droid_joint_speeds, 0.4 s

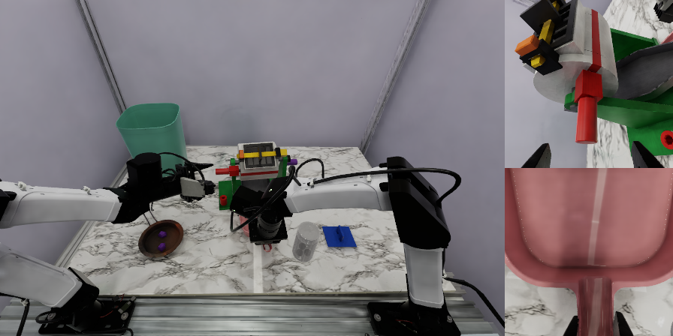R joints 67 116 87 -54 12 59, 197 -41 46, 25 3 -97, 11 -99 0, 23. L joints -32 80 34 33 21 71, 319 130 193, 59 -78 -21, -42 -8 -90, 60. Camera -176 7 636, 77 -1 -64, 0 -100 1

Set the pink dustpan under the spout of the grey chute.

[0.00, -0.01, 0.00, 0.01, 0.00, -0.01, 0.82, 0.00, 0.00, 0.00, 0.00, 0.00, 0.00, 0.36]
